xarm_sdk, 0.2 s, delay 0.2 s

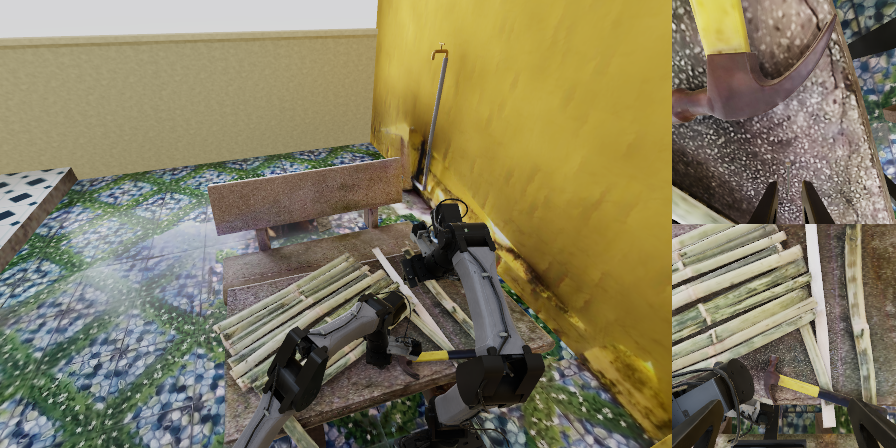R 271 -305 309, 47 -1 -88, -2 -100 0, 92. L 218 -192 42, -7 -16 -98, -91 41 -1, 19. Camera -226 77 901, 78 -23 -59, -29 -96 0
right.set_servo_cartesian([271.0, -305.2, 308.7, -179.9, -28.1, -1.0])
right.set_gripper_position(850)
left.set_servo_cartesian([217.8, -191.8, 42.0, -179.7, -10.1, -114.1])
left.set_gripper_position(177)

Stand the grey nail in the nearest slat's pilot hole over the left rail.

left.set_servo_cartesian([218.6, -190.2, 28.6, -180.4, -10.0, -114.2])
left.set_gripper_position(167)
